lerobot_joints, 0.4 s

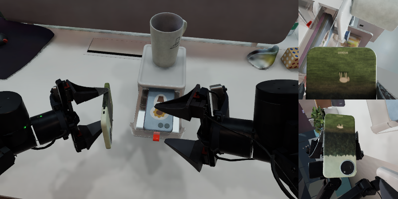R joints 23 70 56 -17 -46 77, 272 -54 251, 26 90 -36, -28 -28 -92, 87. L joints -24 68 32 25 25 -101, 326 88 206, 64 -74 -19, 35 7 93, 74. Camera 74 -48 601, 58 8 -81, 14 -99 0
{"right_j1.pos": 23.5, "right_j2.pos": 70.3, "right_j3.pos": 56.2, "right_j4.pos": -16.5, "right_j5.pos": -46.1, "right_j6.pos": 76.6, "right_grip.pos": 99, "left_j1.pos": -23.7, "left_j2.pos": 67.8, "left_j3.pos": 32.3, "left_j4.pos": 25.2, "left_j5.pos": 25.3, "left_j6.pos": -101.2, "left_grip.pos": 85}

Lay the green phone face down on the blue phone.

{"right_j1.pos": 22.2, "right_j2.pos": 69.8, "right_j3.pos": 51.3, "right_j4.pos": -4.0, "right_j5.pos": -52.5, "right_j6.pos": 85.6, "right_grip.pos": 100, "left_j1.pos": -30.1, "left_j2.pos": 64.9, "left_j3.pos": 33.8, "left_j4.pos": 21.2, "left_j5.pos": 18.6, "left_j6.pos": -102.9, "left_grip.pos": 62}
